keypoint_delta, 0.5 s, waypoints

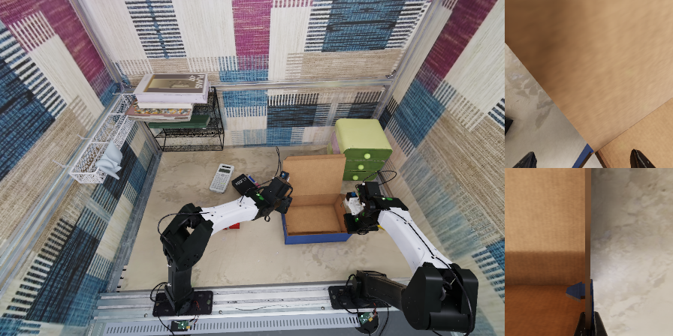R 356 791 334, -2 99 16, 100 1 5, 5. L 90 773 464, 32 74 59, 87 1 -49, 69. Camera 883, -2 78 63, 100 3 0

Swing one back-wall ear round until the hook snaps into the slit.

R500500500506500500496500499 L499519497502502500493501502
